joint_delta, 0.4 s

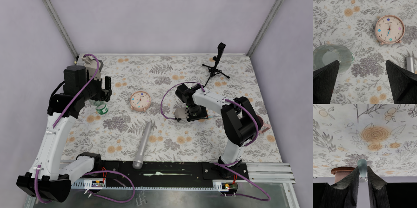R joints 32 102 66 -62 16 -62, 260 -231 56, 4 -30 -95, 100 9 1, 12. L joints -9 58 70 -48 5 3, 279 248 277, 79 -20 -58, -25 -97 0, 74. Camera -183 -4 945, 51 3 -86, 2 -100 -2

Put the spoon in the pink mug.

R415362524454428557488 L468688658408538626454
